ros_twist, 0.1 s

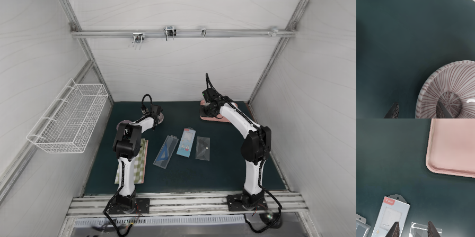R 475 -121 181, 49 12 -86, 1 -99 -13, 30. L 525 249 50, 59 31 -75, 56 -82 10, 40. Camera -136 63 877, 64 -2 -77, -2 -100 0

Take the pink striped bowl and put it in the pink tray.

right_twist: {linear: {x: 0.001, y: -0.003, z: 0.000}, angular: {x: -0.03, y: 0.02, z: 0.00}}
right_gripper: {position: 0.031}
left_twist: {linear: {x: 0.005, y: -0.004, z: -0.001}, angular: {x: -0.02, y: -0.03, z: -0.01}}
left_gripper: {position: 0.042}
